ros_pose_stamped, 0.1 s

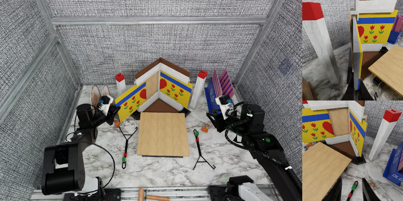R 284 -214 266, 79 45 -42, 50 -87 -1, 34. L 381 232 194, 72 -67 -20, -68 -73 0, 6. Camera -151 66 873, 65 -1 -76, -2 -100 0
right_pose: {position: {x: 0.2843, y: -0.2143, z: 0.2655}, orientation: {x: -0.814, y: -0.216, z: -0.520, w: 0.142}}
right_gripper: {position: 0.0338}
left_pose: {position: {x: 0.3811, y: 0.2319, z: 0.1940}, orientation: {x: 0.722, y: -0.283, z: 0.588, w: 0.230}}
left_gripper: {position: 0.0058}

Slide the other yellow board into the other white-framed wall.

right_pose: {position: {x: 0.2843, y: -0.2143, z: 0.2656}, orientation: {x: -0.814, y: -0.216, z: -0.520, w: 0.142}}
right_gripper: {position: 0.0344}
left_pose: {position: {x: 0.3909, y: 0.2287, z: 0.2050}, orientation: {x: 0.713, y: -0.285, z: 0.601, w: 0.222}}
left_gripper: {position: 0.0000}
